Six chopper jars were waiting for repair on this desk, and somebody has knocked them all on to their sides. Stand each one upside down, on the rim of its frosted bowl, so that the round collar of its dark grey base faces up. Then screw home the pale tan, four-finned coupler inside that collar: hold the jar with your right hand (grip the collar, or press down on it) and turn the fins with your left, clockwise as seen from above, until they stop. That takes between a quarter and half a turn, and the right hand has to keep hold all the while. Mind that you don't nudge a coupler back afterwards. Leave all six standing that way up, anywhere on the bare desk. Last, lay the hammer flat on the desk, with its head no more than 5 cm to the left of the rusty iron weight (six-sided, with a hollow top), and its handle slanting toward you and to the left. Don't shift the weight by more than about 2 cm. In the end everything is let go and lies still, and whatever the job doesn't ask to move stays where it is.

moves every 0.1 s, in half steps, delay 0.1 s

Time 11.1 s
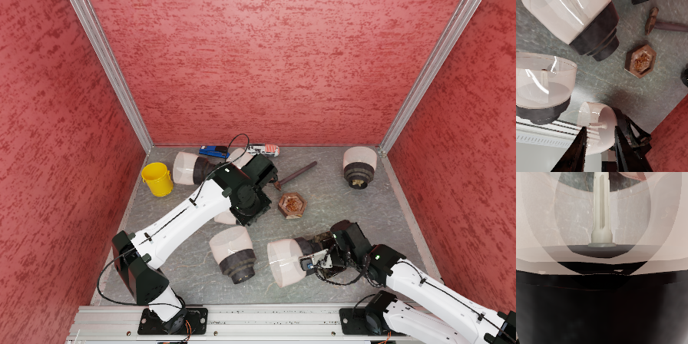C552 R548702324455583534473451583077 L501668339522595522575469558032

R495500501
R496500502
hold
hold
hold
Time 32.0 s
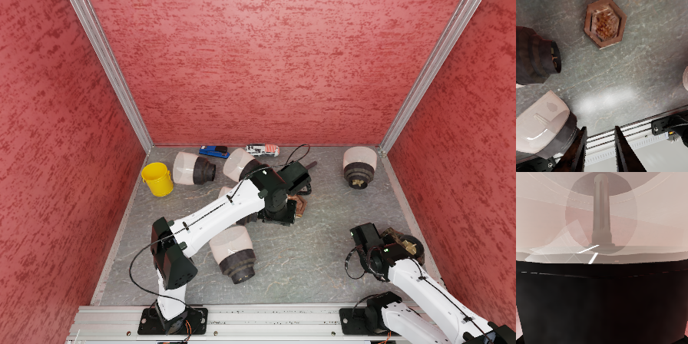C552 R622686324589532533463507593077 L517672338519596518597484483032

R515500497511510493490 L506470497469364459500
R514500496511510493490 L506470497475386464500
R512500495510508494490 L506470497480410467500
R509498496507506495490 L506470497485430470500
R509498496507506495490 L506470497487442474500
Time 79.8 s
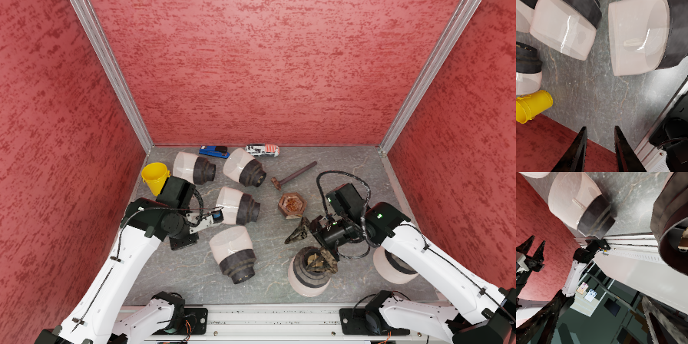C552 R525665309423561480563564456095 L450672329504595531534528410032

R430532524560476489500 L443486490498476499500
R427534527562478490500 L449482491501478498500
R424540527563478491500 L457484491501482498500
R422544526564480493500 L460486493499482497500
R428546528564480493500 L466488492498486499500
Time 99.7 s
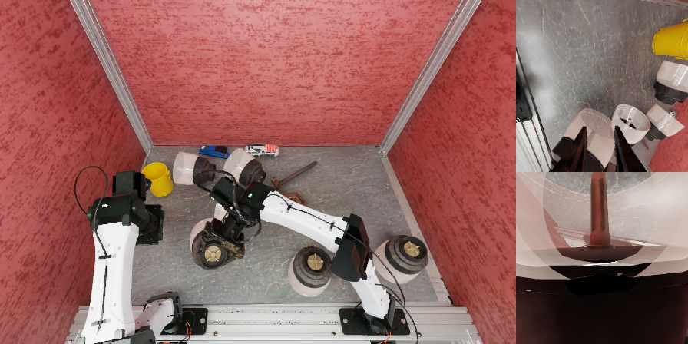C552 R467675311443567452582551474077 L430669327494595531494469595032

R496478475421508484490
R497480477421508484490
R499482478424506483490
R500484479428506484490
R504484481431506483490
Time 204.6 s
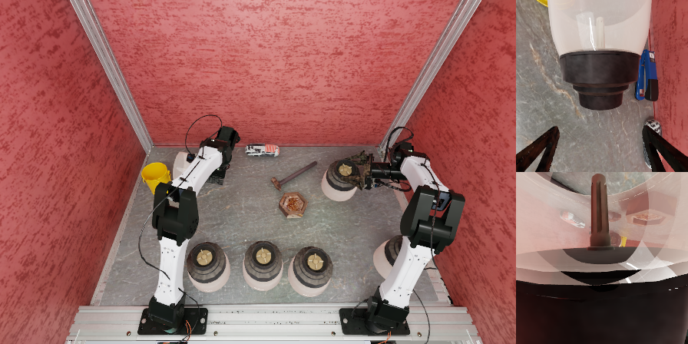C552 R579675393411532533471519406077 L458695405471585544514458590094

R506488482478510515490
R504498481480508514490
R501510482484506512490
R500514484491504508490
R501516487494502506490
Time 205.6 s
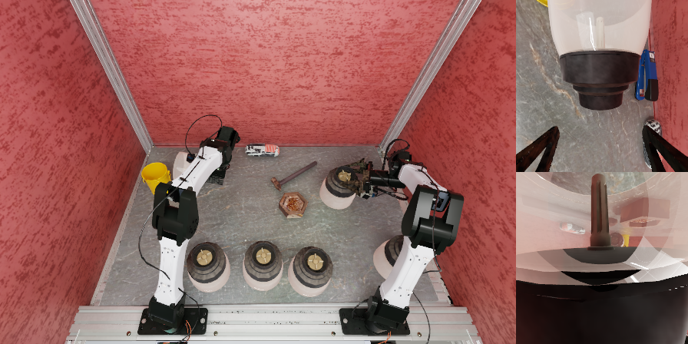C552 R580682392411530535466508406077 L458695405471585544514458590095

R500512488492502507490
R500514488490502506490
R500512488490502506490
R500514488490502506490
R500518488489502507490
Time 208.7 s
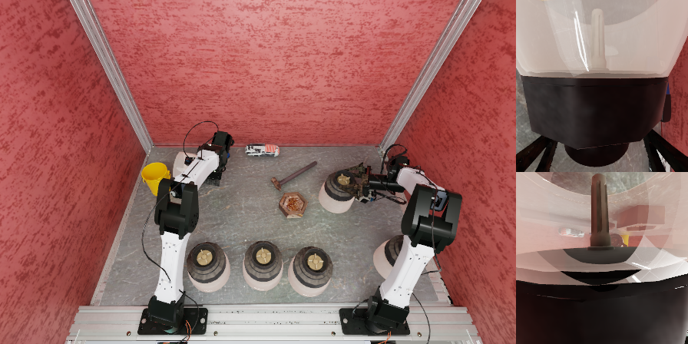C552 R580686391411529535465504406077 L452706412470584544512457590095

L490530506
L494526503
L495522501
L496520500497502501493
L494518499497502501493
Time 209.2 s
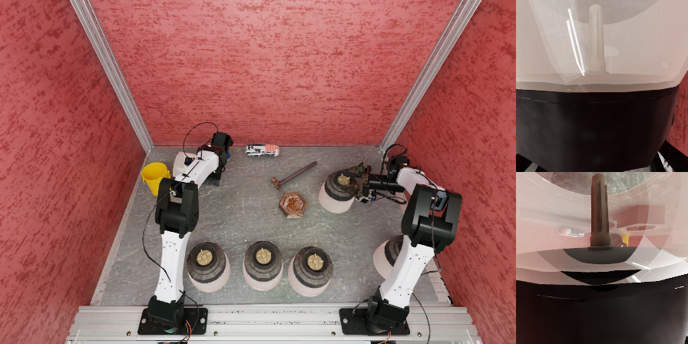C552 R580686391411529535465504406077 L452708414470584544512457590093

L494518499
L494516499
L496514500
L497512498
L499508497497500501470
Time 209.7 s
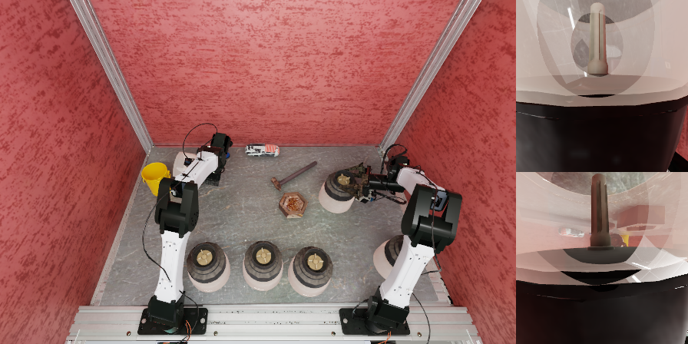C552 R580686391411529535465504406077 L451709413470585544513458590088

L501504498498500499470
L500500500500500500483
L500500500500500500483
L500500500500500500483
L500498500
L501496498
L515488497
L528482496
L533478496
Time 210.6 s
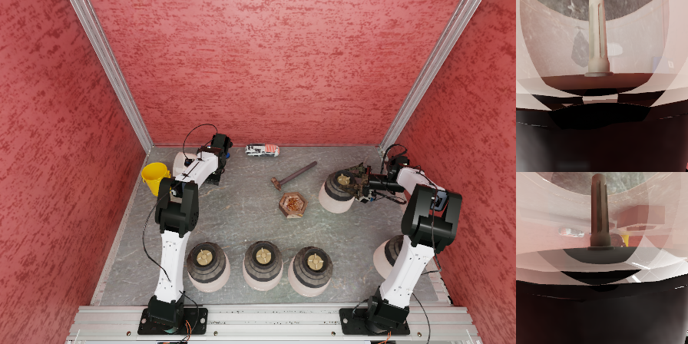C552 R580686391411529535465504406077 L451710413470585544513458590077

L534456494
L536430493
L530432497
L517436503509498501490
L505448507511496502490
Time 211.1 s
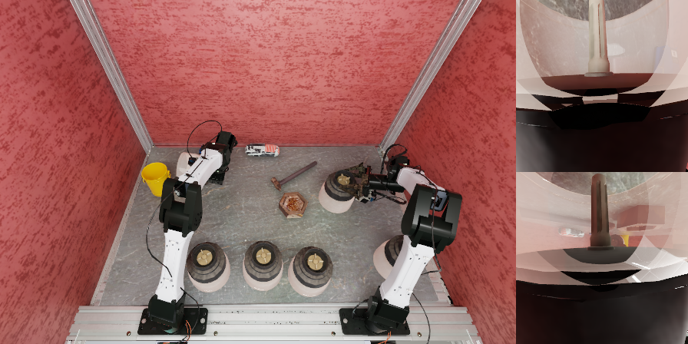C552 R580686391411529535465504406077 L456708411471587540513463592077

L501452510511496502490
L503450515512496503490
L502448520515496502490
L500454516514498504490
L497470510511498504490
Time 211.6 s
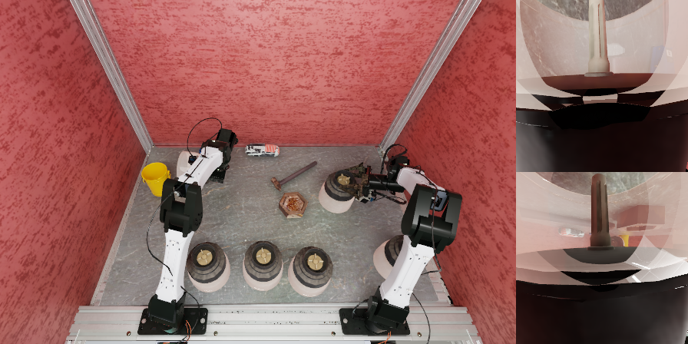C552 R580686391411529535465504406077 L457705412472587540512462592077

L497478505509498505490
L499478506507498504490
L500480504506500501490
L498482503
L498482503
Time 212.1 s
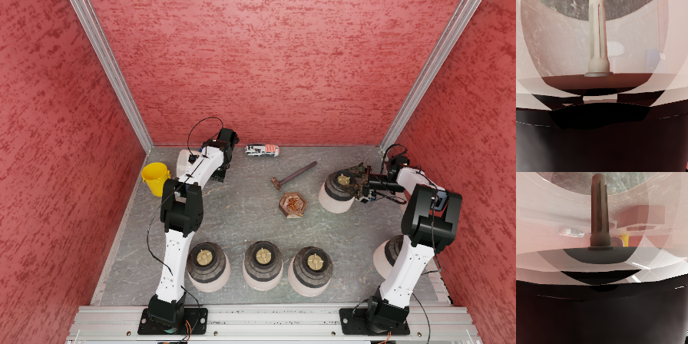C552 R580686391411529535465504406077 L457704412470586541512461591077

L499484502
L497486501
L498494499
hold
L499508497
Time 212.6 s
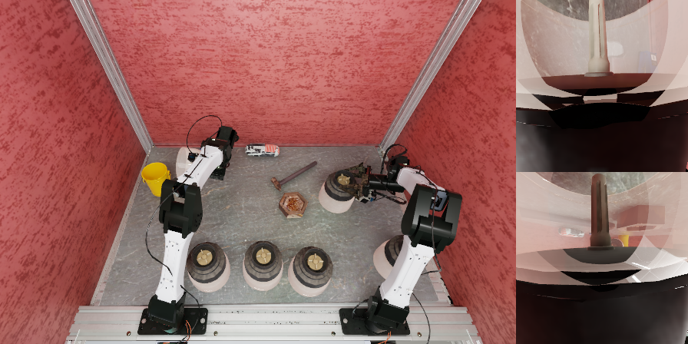C552 R580686391411529535465504406077 L457701413470585544512458590077

L499508497
L500506500
L500506500
L501506498
L501506498
L501506498
L500506500
L501506498
R498504499 L510480487494502490490
R498506499 L521456475490506481490
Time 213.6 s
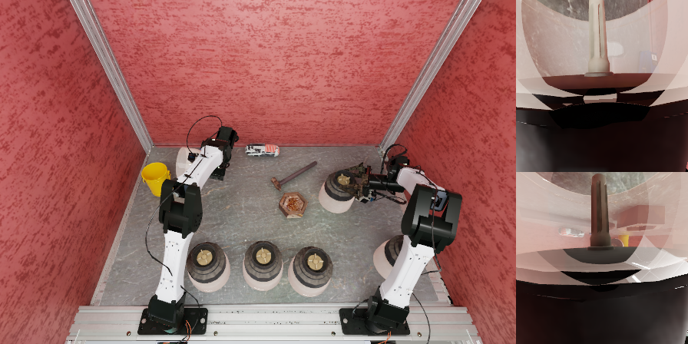C552 R580686391411529535465504406077 L457701413470585543513458590077

R498506499 L535438460487512467490
R499506497 L547420451485514454490
R499504497499500502519 L550414441483516446490
R499500497499500502519 L551412437482516443490
R499494497497500501516 L553420433479516441490
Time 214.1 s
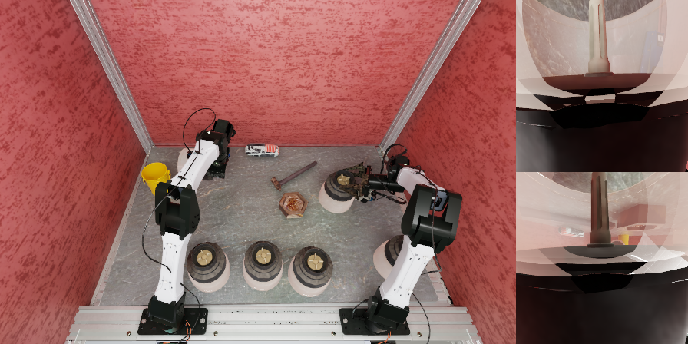C552 R580686391410527535465504406086 L463692406489592538511464592077

R500498496496502495500 L555428430476518442490
R508476493495504493500 L560432429475518439490
R518456489495506493500 L562434425473518438490
R523438488495508493500 L564436422473518436490
R523428484496510491500 L567434421473518436490
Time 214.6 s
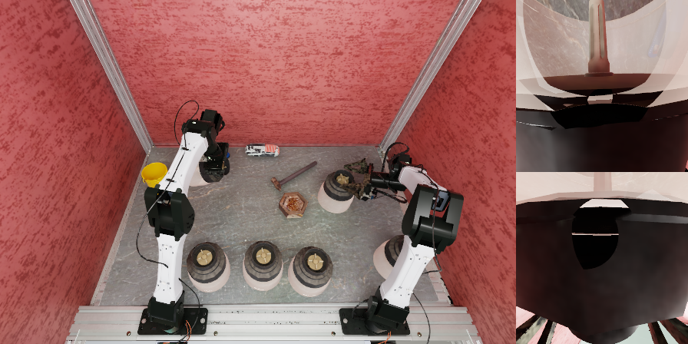C552 R581681392410524536464505407095 L469681397519595526509472596077

R521432480494508490500 L567438421474518434490
R518440478492508491500 L570440420475518432490
R503452471488504488500 L571444421476518430490
R488462461485502486500 L572452419474516429490
R463472444483496481500 L573462427474516429490
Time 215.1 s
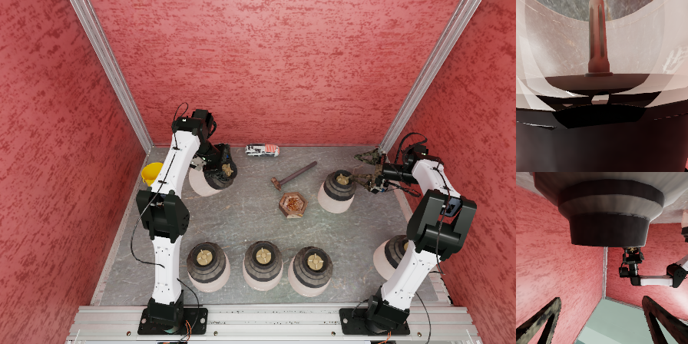C552 R585667390411523540461506408095 L477674385547588511510482598077

R448480430484492477500 L572466433476514430490
R449494436485492475500 L562466453483510437490
R441514435484488477500 L559464458485508438490
R437530440481486477500 L557462462486508436490
R439538446481486477500 L554460462487506439490
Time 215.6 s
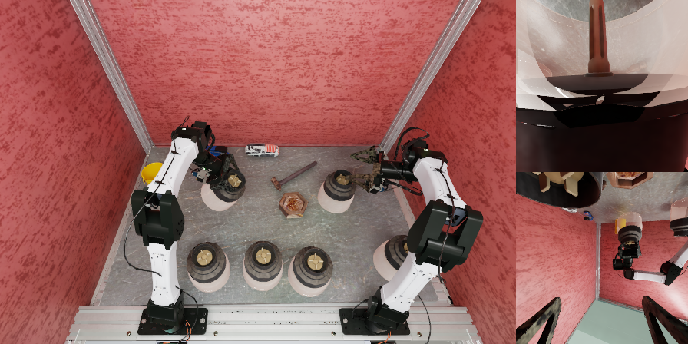C552 R576657381410527534466506406095 L484675375567574498514490599077

R433538447484482479500 L553460464484506440490
R431536448487480479500 L553458464484506440490
R437536454488482481500 L549456468485504443490
R433540456489480480500 L547456467485504443490
R429542459490480481500 L546454469484504444490
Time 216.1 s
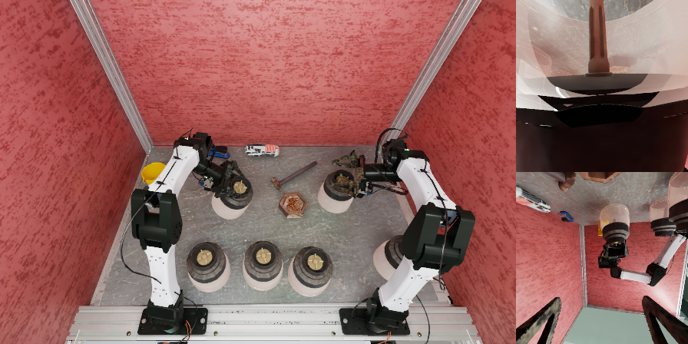C552 R560658374406529520480503402095 L489678370579561492515493599077

R435540464492482482500 L545450471486504445490
R433546472492480482500 L544450472485502447490
R434550482495480481500 L541450473483502446490
R442552489495482481500 L540448475484502449490
R438564503496482484500 L539452477483502450490
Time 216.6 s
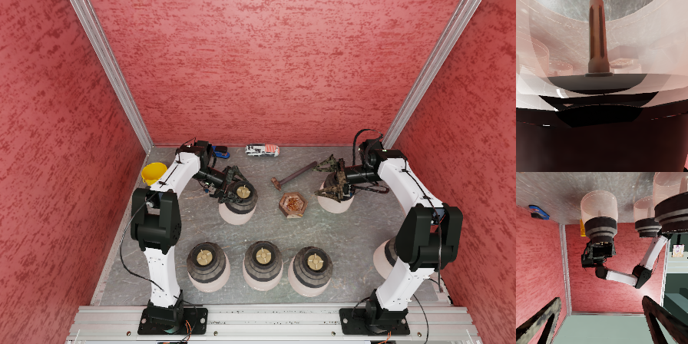C552 R545660369404529504497503400095 L492680368586551489516494599077

R435572516496482484500 L537458476483502450490
R451566516496488484500 L535456476482502455490
R450564517497488485500 L529464482485502459490
R451562520501488487500 L526470487485500461490
R446564524501486487500 L524480486484500463490
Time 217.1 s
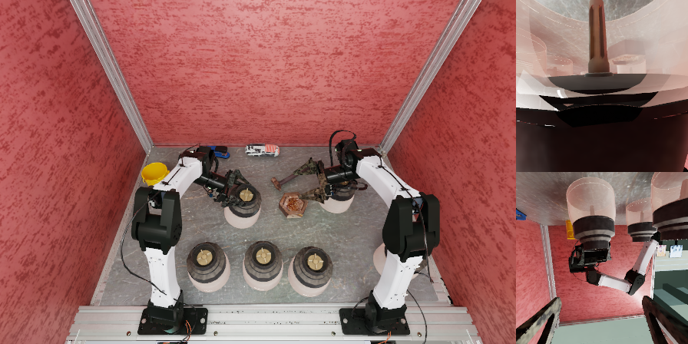C552 R532666370405529492509502400095 L495682366589544488517494598077

R444570521500486488500 L522488485483500465490
R450566517500486488500 L521484487482500467490
R457560514502488489500 L522482490482500467490
R463556516502490492500 L520486489483500469490
R467556509502492492500 L520492489482500471490
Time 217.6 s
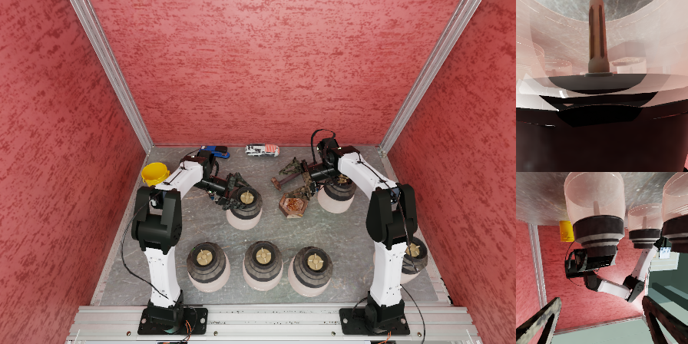C552 R522673374406528483518504402095 L495685366590541488517492598077

R470556508502492492500 L518496489481500473490
R473552510502492492500 L516500488479500476490
R481546510502494492500 L514500487480502479490
R485546505501496491500 L514500487480502479490
R487546502501496491500 L514500487479502481490
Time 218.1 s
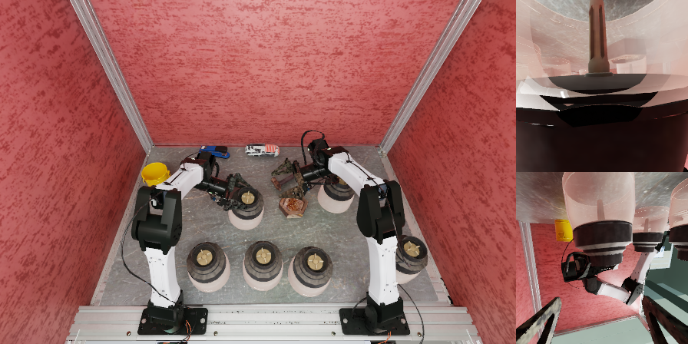C552 R516677376406526479523505403095 L496685366592538489516491598077

R485546503501496491500 L514500487480502479490
R484550504501496491500 L514500487480502479490
R485552503501496491500 L513500489480502479490
R486548504502498489500 L513500489481500482490
R492542502502498489500 L511498490483500485490
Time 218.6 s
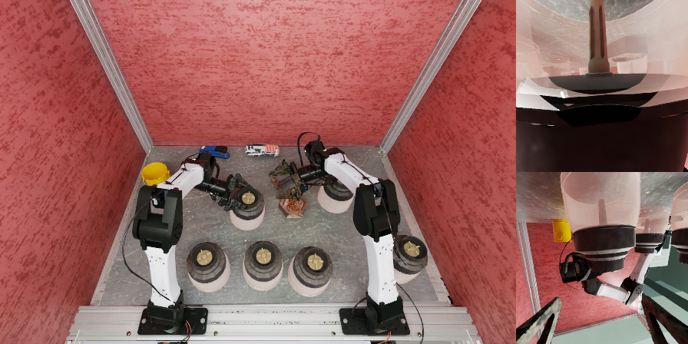C552 R514679377406524477525505403095 L497686366593535488516492598077

R495538501502498489500 L506494490487500490490
R496538500500500488500 L504494493490500494490
R497540498500500488500 L503492495491500495490
R498540496498500487500 L502490497495500497490
R500540496496500486500 L502490497
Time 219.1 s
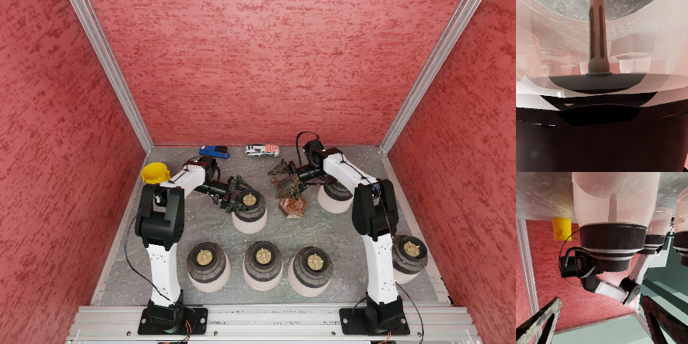C552 R513679378405523477525508404095 L497686364594530485516497599077

R502538497496500486500 L500490500
R503530499497502489500 L499490502
R504516498498500492500 L499490502
R501504498 L499490502
R500496500 L498490503
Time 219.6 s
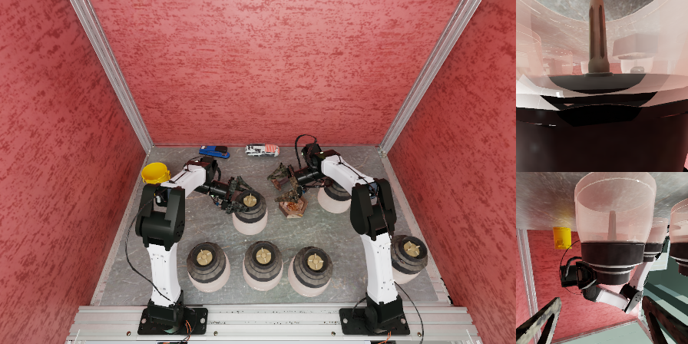C552 R513685377407528477526505403095 L498686364594530484517498599077

R499492502 L498490503
R498490503 L498490503
R499492502 L501490503
R499494502 L501492503
L501492503
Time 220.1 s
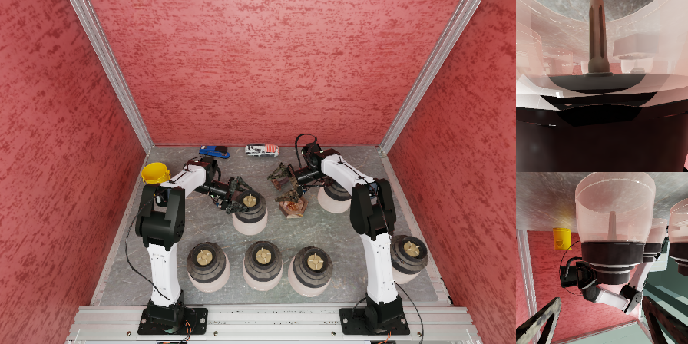C552 R513684377407529477526505404095 L498686364594530484517499599077

L501492503
L501492503
L501492503
L501492503
L501502503
L502512501
L502512501
L500512500
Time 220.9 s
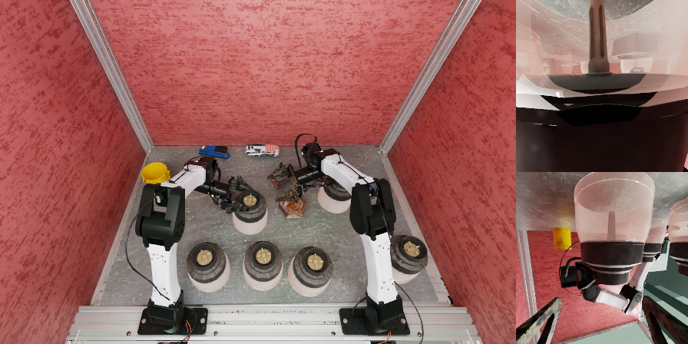C552 R513684377407529476526505404095 L498686364594530485517498599077

L499510497498500499519
L499508497498500499519
L500502496498500499515
L498502496
L487486499496494507500
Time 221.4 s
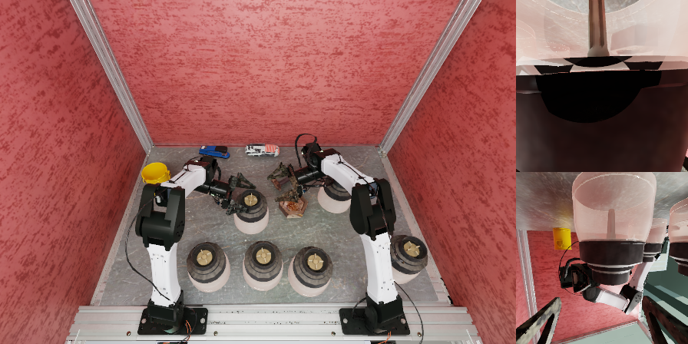C552 R513684377407529476526505404095 L498684364595526485516497599094

L474470501492488509500
L467456501492482509500
L459454504494480510500
R484504491501496503500 L466468503497486517500
R469510482501492503500 L476486502501492526500
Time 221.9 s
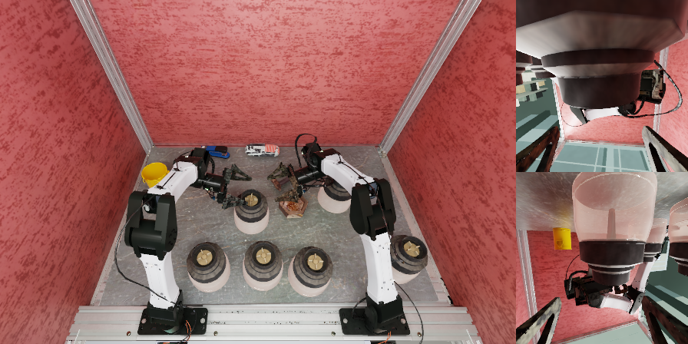C552 R513684377407529476526505404095 L495671365597524492509495599094

R450516471502488501500 L491510499506500538500
R440522465500486500500 L499524497512504551500
R440518465498486499500 L504534493519506559500
R445516471498486499500 L508540491523510564500
R455510478498490499500 L503546490523508567460
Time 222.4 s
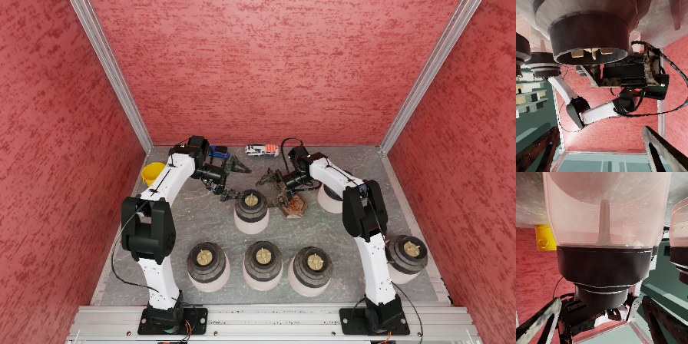C552 R502686370410528467536507407095 L496664365593536493511489599094

R461502484498492499500 L498550496525506568460
R470498485498494499500 L491554499528506567460
R473498491498494499500 L489552503530506568476
R479502492 L486552508532506568486
R483504493497496498500 L482552511534506569500
